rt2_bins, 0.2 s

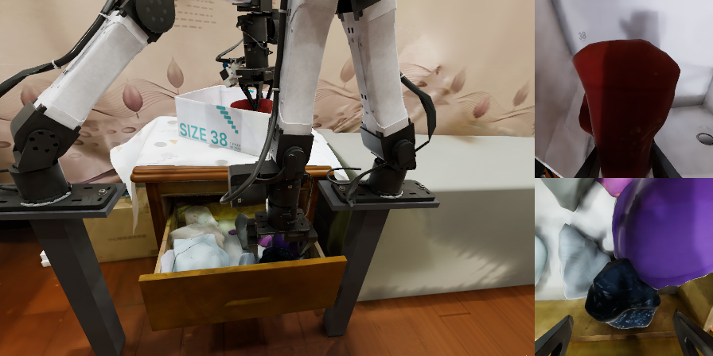R -16 -102 119, 5 -3 -100, 3 -100 3, 92. L 268 -80 366, -5 -12 -99, 78 -62 4, 43. Camera -410 -2 523, 86 -14 -49, -13 -99 6

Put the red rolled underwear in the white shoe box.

0 129 128 117 128 128 128 0 129 127 107 137 135 128 150
